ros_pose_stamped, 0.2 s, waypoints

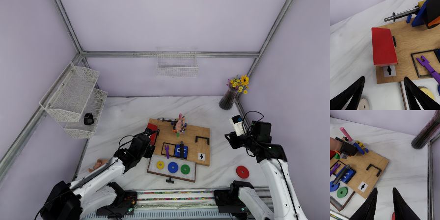R 253 -283 219, 68 22 -70, 31 -95 0, 30. L 260 168 112, 69 -14 -71, -35 -93 -15, 82. Camera -119 71 883, 63 -2 -77, -2 -100 1
right_pose: {position: {x: 0.2525, y: -0.2827, z: 0.2189}, orientation: {x: -0.911, y: -0.144, z: -0.382, w: 0.059}}
right_gripper: {position: 0.0296}
left_pose: {position: {x: 0.2603, y: 0.1683, z: 0.1121}, orientation: {x: -0.905, y: 0.194, z: -0.379, w: 0.004}}
left_gripper: {position: 0.0818}

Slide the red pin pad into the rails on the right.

right_pose: {position: {x: 0.2527, y: -0.2830, z: 0.2188}, orientation: {x: -0.911, y: -0.144, z: -0.382, w: 0.059}}
right_gripper: {position: 0.0301}
left_pose: {position: {x: 0.2721, y: 0.1585, z: 0.1154}, orientation: {x: -0.901, y: 0.130, z: -0.413, w: -0.031}}
left_gripper: {position: 0.0821}
